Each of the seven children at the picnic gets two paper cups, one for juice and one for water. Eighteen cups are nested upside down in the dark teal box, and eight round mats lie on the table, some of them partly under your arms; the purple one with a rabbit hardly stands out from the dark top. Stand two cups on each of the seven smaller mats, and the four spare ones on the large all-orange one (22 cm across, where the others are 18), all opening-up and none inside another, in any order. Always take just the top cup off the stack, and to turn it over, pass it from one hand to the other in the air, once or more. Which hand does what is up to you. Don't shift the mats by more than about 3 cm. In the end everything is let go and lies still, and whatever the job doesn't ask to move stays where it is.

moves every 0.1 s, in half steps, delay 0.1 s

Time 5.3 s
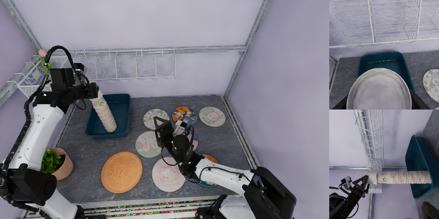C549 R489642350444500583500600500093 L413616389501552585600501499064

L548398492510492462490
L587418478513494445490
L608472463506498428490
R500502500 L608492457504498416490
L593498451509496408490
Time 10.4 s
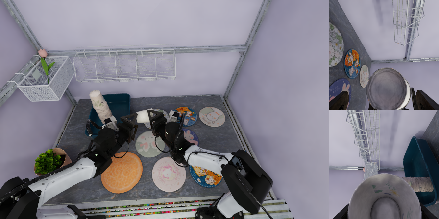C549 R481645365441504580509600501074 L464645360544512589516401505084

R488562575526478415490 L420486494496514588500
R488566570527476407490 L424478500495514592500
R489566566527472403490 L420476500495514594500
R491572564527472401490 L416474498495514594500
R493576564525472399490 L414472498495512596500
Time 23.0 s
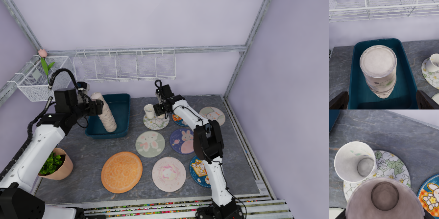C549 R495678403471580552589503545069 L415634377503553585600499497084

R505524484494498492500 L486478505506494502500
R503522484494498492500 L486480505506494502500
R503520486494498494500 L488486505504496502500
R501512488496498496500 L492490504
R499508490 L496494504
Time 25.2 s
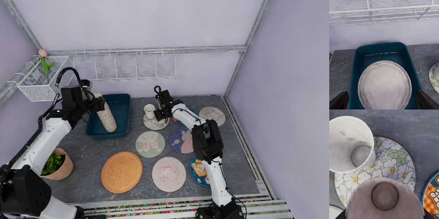C549 R496688400474583548589501546069 L413641388500553585600501499084

R497514510 L505488520506500500466
R497512510 L507482510506500500466
R502518500498500500519 L506484500504500500482
R504524492494500498519 L506490494500500500492
R503502490492502500512 L504490492498500500492
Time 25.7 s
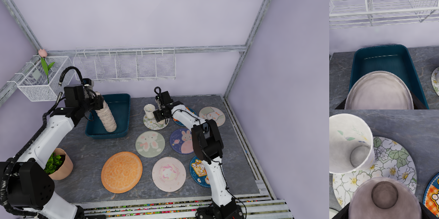C549 R496689400473583549589501546087 L413640391500551586600501500059

R501482486490502501500 L507490490498500500492
R482410501501508524500 L507482490496500500490
R461338518514516547500 L507478488
R462326494514524571500 L505464488494500500490
R470328464512530587500 L505462486490500499490
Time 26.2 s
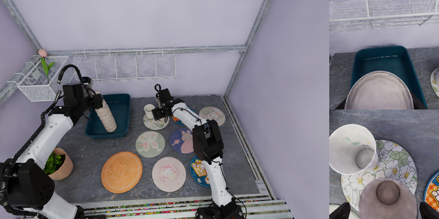C549 R494678400467580551590511541087 L413636390500551586600501500059

R481356439507534596505 L505454484488500499490
R479380439505536602505 L507458482486500499490
R479398445503538604500 L507450484484498497490
R479400449503538606500 L505442486486496493490
R483390449506538608500 L529420487495496480490
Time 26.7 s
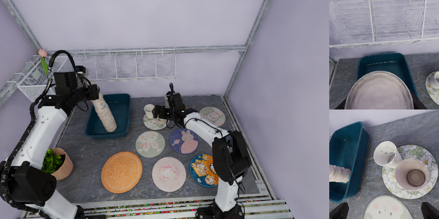C549 R494665384447561559583552520092 L413621391500550587600501500059

R481380445510538611500 L555412483504496466490
R481376441512538611500 L588436470505498446490
R487376441512540611500 L608462463504500430490
R495390440509542605500 L612496456502500416490
R503404438507542598500 L611494448507500406490
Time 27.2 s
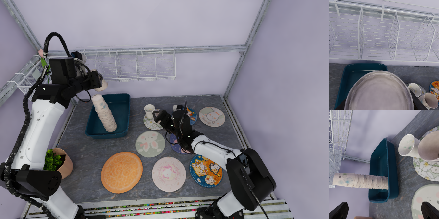C549 R492656369438529573544590502092 L425607390509544589598478501059

R498416430506532582500 L609490441513500401490
R492426423505524568500 L607482443519500395490
R493424438505516550500 L603490445520500391490
R498426454508510538500 L599494449522502389490
R509442480507510526500 L595498453522500389490
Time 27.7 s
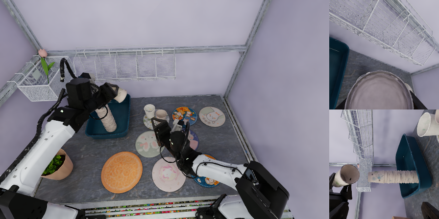C549 R487646352441506581507600498092 L447618378531530590567426503059

R510464493505508516500 L591500451522500389490
R508480498503506510500 L585508450519500393490
R504484498504502508500 L577516448519498399490
R502484496504502508500 L577534448512498419490
R500482496504500508500 L583550450505500436490
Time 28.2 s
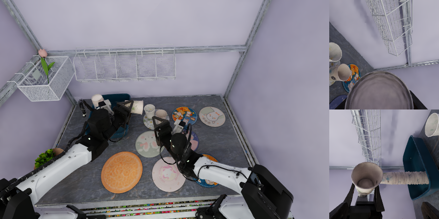C549 R488643352444502583503600499092 L466633368542508590518402500059

R500484496504500506500 L568546463500502458490
R502488498 L547536474499500474490
R502492498 L519506485503498482490
L504494492503496488490
L498498494500498492490
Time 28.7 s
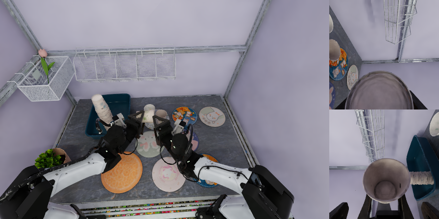C549 R488641351444499583499600501092 L476640363544501590503400499059

L500506492
L503508490
L503510490
L504510492
L502504494
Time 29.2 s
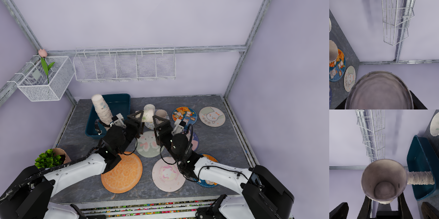C549 R488641351444499583499600501092 L476640363544500590502400500059

hold
hold
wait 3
R479500521498498500500
R458496540500496502500
R457496562500498502500
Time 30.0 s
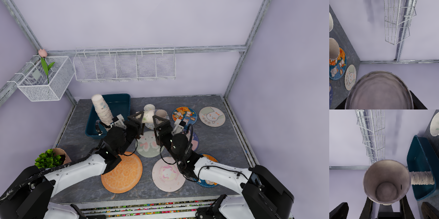C549 R487641352444499583500600501092 L476641363544501590501400501059

R464496572
R485492559500500502500
R492488546
R493490526502500502472
R491498518500498502472
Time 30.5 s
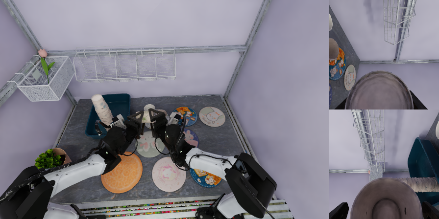C549 R483641362444500583500600500085 L476641362544501590501400500059

R491502514500498500485
R493500514500498500494 L502504500
R493500514500498500495 L502504500
R493500514500498500495
R496502508500500502504 L502504498500502500527
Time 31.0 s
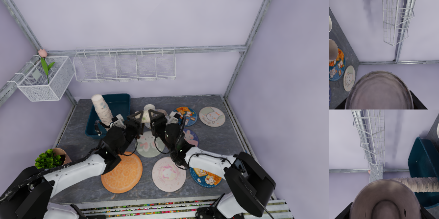C549 R482641362444500583500600500070 L475640363543500590501400500059

R498504500 L506504496500506502527
L499520484496512508517
L487532477491514514500
R506518506503496488500 L443538473488510531500
R507536512503488474500 L405536475490506544500
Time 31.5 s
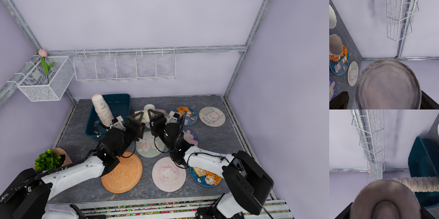C549 R482641363443500582499600500070 L474644359548505587505400503085

R532556542506488452500 L390520488493504560500
R553572563507490434500 L402512495492508570500
R560570573510490420500 L422512504490512580500
R557560569512486413500 L427504510490512584500
R551554563515484409500 L427498510492512586500
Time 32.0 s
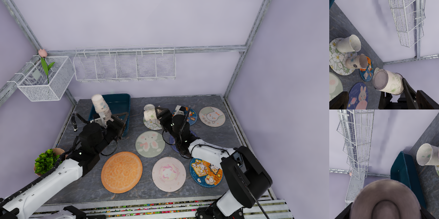C549 R493650375445513582528596504070 L454642359543521588537407504085

R551556561513482407500 L423498508492512586500
R555564561511484404500 L419498508490512588500
R557564563511484404500 L417496510490510588500
R561562563511486404500 L417498514490510588500
R561558565511486404500 L415506516488508587500
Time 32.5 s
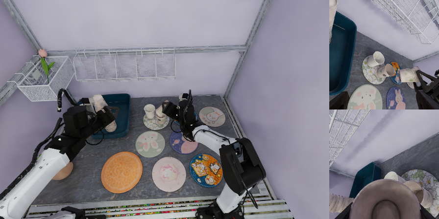C549 R505656391453532582572568514070 L440634363533539586576435501085

R563554567511488404500 L413508520485506589500
R565552569513488407500 L411502523487504589500
R562552573514492415500 L412494532492504582500
R560554575514492425500 L414492538496504576500
R557570569507496442500 L415502552495500558500
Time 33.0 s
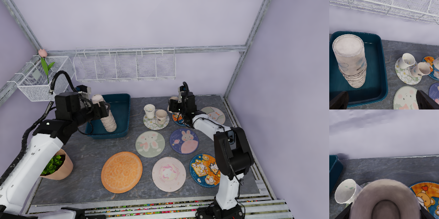C549 R518665409469545584595519525070 L425630368513553584598482497085

R557586561502500458500 L415512564494496544500
R544582536497502472500 L435524557493496528500
R527566519499500482500 L456530544493496518500
R512528509503500490500 L477518523495498512500
R504504506504500494500 L483502515500496508500
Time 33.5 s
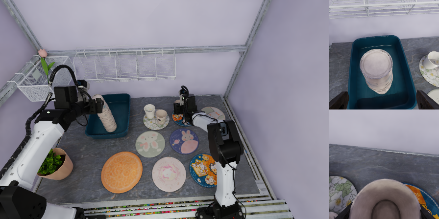C549 R525679416476552582597504526070 L416634377504558582600497497085

R502502502 L483494513502496506500
R504506500 L483494513502496506500
R504506500 L483494513502494504500
R504506500 L483494513502494504500
R502506500 L485496511502494504500
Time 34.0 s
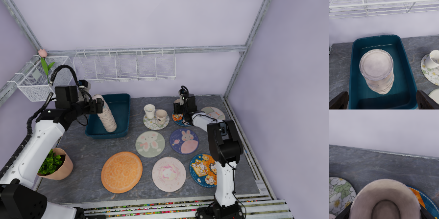C549 R525679416477550583597502526070 L415634377503558582600499497085

R502506500 L490500507
R502508498 L494500504
R500508498 L496498502
R500506498 L498496502
R500506498 L500496502
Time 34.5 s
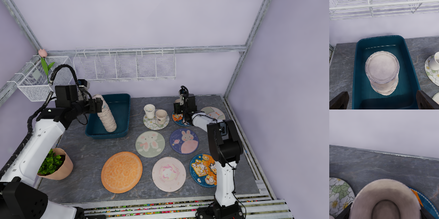C549 R526679416478550583597501526070 L413634378500558582600501499085

R500506498 L502496502
R498504498
R500504498
hold
hold
hold
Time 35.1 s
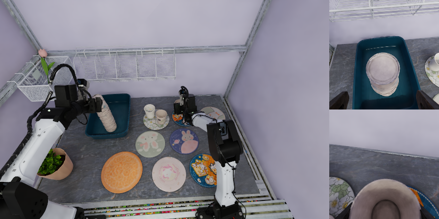C549 R526680416478551583597501526070 L413634378500557582600501499085

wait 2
R498508504502500500500 L503510524502502498500
R496516508504500502500 L504520548504502498500
R496526508 L503536562502502498500
R498532508 L503546564500500500500
R498526506502500500500 L504532548
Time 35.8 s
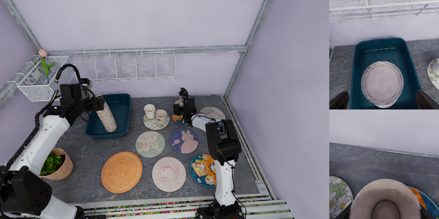C549 R525684417478551583597501526070 L413640387500558581600501499085

R498518506 L502516536502500500500
R500508504 L503500518502502498466
R500504504502500502500 L503490510504502498466
R500508500498500500518 L504492498502502498483
R500512496494500500518 L502496492500500500494
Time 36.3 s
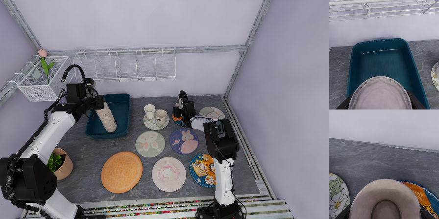C549 R525688417478551583597501526073 L413643391500558582600501499057

R501498490490500499512 L503496490498500500494
R501484484486500501500 L503496488496500500494
R483420477489498517500 L503488486494502500504
R465348476496498532500 L503480484494502500500
R444310451497496558500 L503470484492502500500
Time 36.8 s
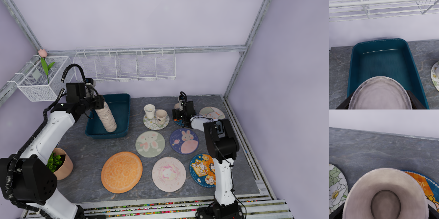C549 R526690413478560577597505524087 L413640391500558582600501499057

R428302426496492576500 L503470482490500499500
R417344398486488587500 L503464480486500499500
R416400382471484591500 L503466478482500499500
R418430380463482594506 L503456480482498495500
R420424384463482596506 L503448482484496493500
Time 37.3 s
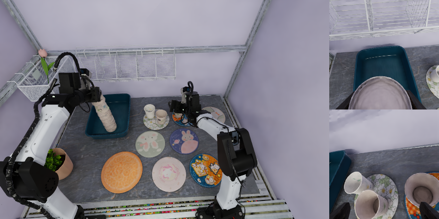C549 R516664400454548575586544525089 L413628391500557582600501499057

R422402388471484599500 L529428483493496480500
R421380390477484599500 L555414485502498466500
R425372390479484601500 L583438474505498446500
R429372390481484601500 L606466465504502430500
R435392391477486593500 L614502456498504416500
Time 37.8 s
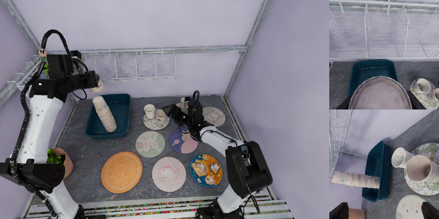C549 R503656379428530563548587513092 L420608391506550586599487501057

R442410389476488587500 L613496450505504406500
R442418389480488569500 L609488445513502401500
R442424387487486555500 L609478445517500395500
R452418411498490540500 L607482447519500393500
R469420434505494528500 L603486451520500391500
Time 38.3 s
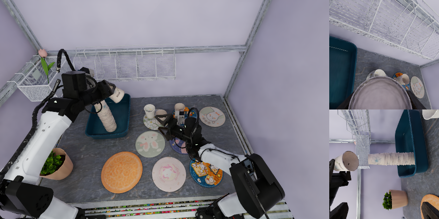C549 R490650356415509552509600497092 L441616381530542585579439502057

R490434469505500518500 L595498453520500391500
R499452486505502512500 L589498452520500391500
R502466494504502508500 L585506450519500395500
R502470494504502508500 L581508448519500399500
R502472492506500506500 L581526446512500419500
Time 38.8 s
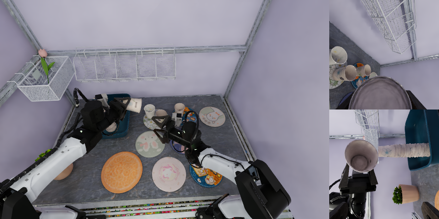C549 R487645351414503551502600497092 L461630372547517586532405501057

R500472492506500506500 L583544446505500436500
R500474492506500504500 L566540461502500458500
R500480492 L545536472499500474500
R500488496 L515510487501498484500
L498496492503496488500
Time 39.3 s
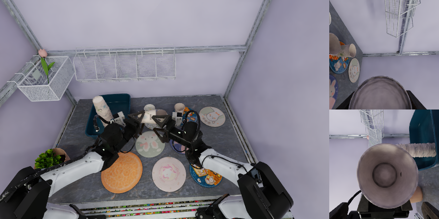C549 R487641350414500551499600500092 L477641363553503585505400501057

L494500494500498492500
L496508494
L498514492
L498516492
L498516494
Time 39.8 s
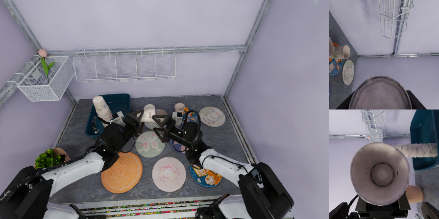C549 R487641350414499551499600500092 L476639363552499586501400499057

L500508496
hold
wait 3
R489500521
R478498541500496500500
R475498561
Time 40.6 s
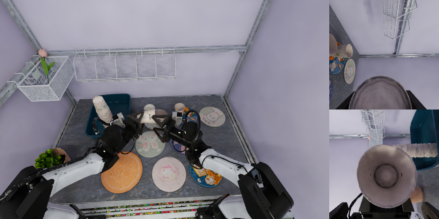C549 R486641352414499551499600500092 L476641362552500586500400500057

R480498569500498500500
R491496554
R498494542
R501494522502498500472
R501496514502498500472
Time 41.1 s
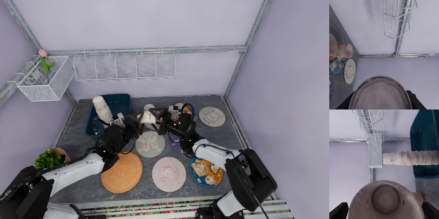C549 R483641361415500552500600499086 L476641362552500586500400500057

R500498508500498500484
R500496508502498500495
R500498508502498500495
R500498508502498502495
R502500504500498500505 L500502496500502502528
R502502498 L502502496500504502528
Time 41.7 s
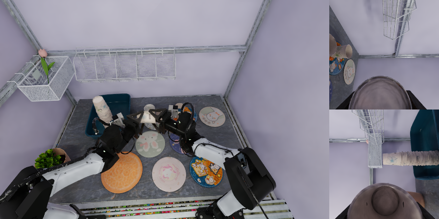C549 R483641362414500551500600499069 L476641362551500586500400500062

R502500496 L493516486498508508517
R500500496 L483528475493512514500
R510532495501492488500 L443536471490510530500
R520562493501482474500 L405536475490506544500
R555580519506482454500 L393520487495506560500
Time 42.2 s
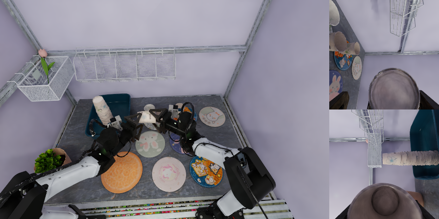C549 R484643362413502550503600500069 L468644359553508585509401503084

R582590540509484438500 L406514493496508570500
R594578549514482427500 L424512500494512580500
R594570543516478421500 L432504507494514582500
R588572533516472415500 L429496508494512584500
R589584527515472411500 L426496506494512584500
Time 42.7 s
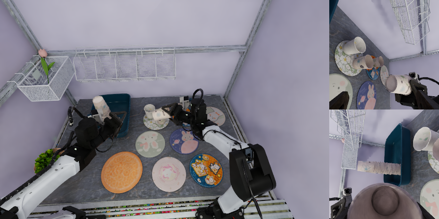C549 R502649375417527549537592511069 L451642361546526585546411503084

R591590527511472408500 L424498504494512586500
R595588529511474406500 L420500506494510586500
R600580537513476407500 L419504510492508588500
R604574539515478405500 L417506516490506588500
R606572543515478407500 L413504520492504588500
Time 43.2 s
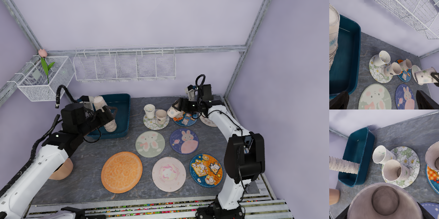C549 R522657391437561548578554532069 L435636364529546584585447499084

R606568547517480407500 L411500521492504588500
R597570553516482415500 L416496528496504582500
R591570557516484425500 L422490536498504574500
R584584548507488444500 L421502548497500558500
R582598542500494460500 L421514560496498542500
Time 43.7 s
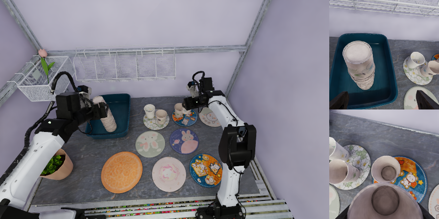C549 R538666404465577553589509545069 L421633371508554584599489497084

R561592521495498476500 L439524553493496526500
R538576506493498484500 L462526542493498516500
R512548497495498490500 L483508525497500510500
R504532492496498494500 L489494515
R500530492494498496500 L489486511
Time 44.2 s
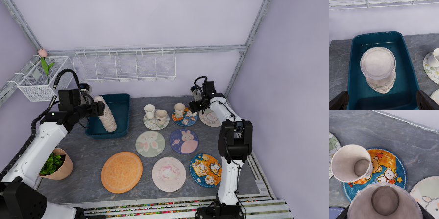C549 R547676408473580553589501545069 L415639377502559581600499498084

R501530488494498498500 L489486511
R501528488492500498500 L490486509
R499528488492500498500 L490486509
R499524490494500498500 L490492507
R500520492 L492500506
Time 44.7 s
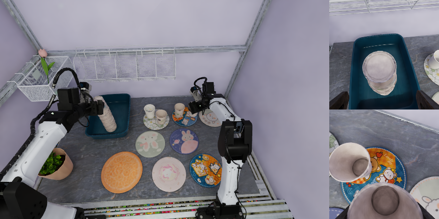C549 R547678407473581552589501545069 L414637378501557582600501498084

R498514494 L496504504
R498504498
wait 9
R498506508 L501508522502500498500
R495516516504500500500 L504516546506500498500
R493530518 L503532562504500498500
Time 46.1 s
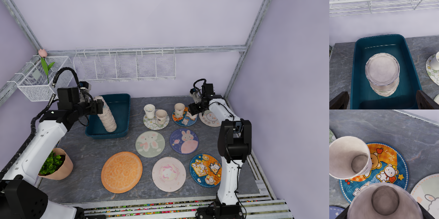C549 R547680406474582551589501545069 L414638380501557582600501499084

R493542514 L505546566500500498500
R498546508498500500500 L503536550
R500540504 L504520538
R502526506498502500500 L505502520504500498466
R502520504 L503492514504500498466
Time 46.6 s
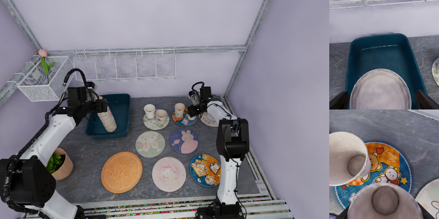C549 R546687407473582551589501546069 L414647389501559581600501499069

R502518498496502500519 L504494504502500498482
R500520492492502500519 L504498496500500498494
R501506482488502501512 L504502494498500500494
R501494474484502501500 L505500490496500500494
R493440490492506510500 L503490488494500500504
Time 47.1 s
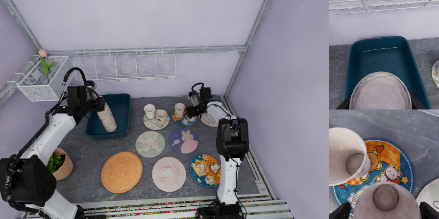C549 R546688406474584548589502545087 L414645390501558581600501499058

R483380511505510516500 L503478486492500500500
R458356502512516533500 L505460486492500500500
R433358473512518549500 L505456484488500499500
R421384442505522562500 L503450482486498497500
R419398436502524572500 L503450482482498495500
